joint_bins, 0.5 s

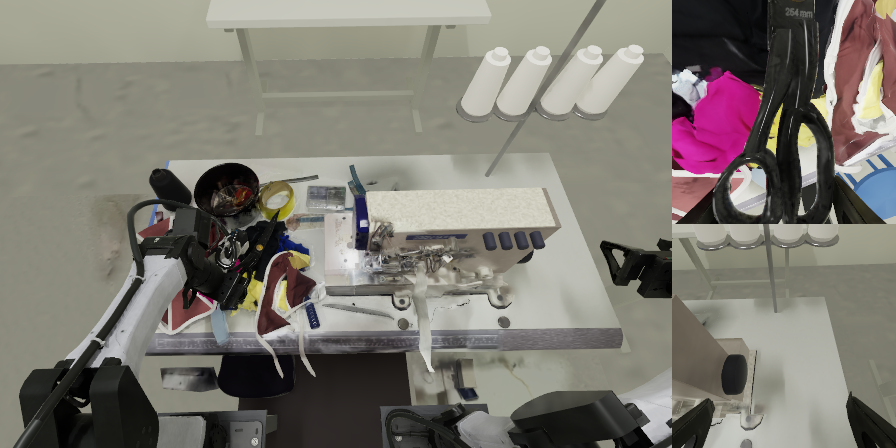R joints -65 92 96 -61 -49 -48, 272 -514 312, 84 -1 -54, -2 -100 -2, 92. L joints 1 92 63 -57 8 26, 293 211 87, 9 -14 -99, -44 -90 8, 71. Camera 57 -20 816, 47 -1 -88, -3 -100 0

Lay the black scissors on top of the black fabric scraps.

128 128 128 128 128 128 255 138 136 125 135 130 138 81
